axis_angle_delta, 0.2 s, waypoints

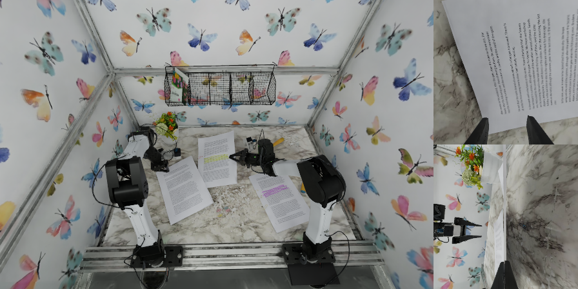R 416 -20 116, 37 87 -33, 12 -39 -91, 1. L 375 312 95, 6 -29 -95, -98 -21 0, 40. Camera -122 73 873, 63 -2 -77, -2 -100 0

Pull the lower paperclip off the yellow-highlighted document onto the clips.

right position: -0.1 -2.2 -1.0; rotation: -0.34 0.79 -0.52 5.8; gripper: 0.0
left position: 0.0 0.1 -0.1; rotation: 0.54 0.37 -0.76 0.4; gripper: 4.0
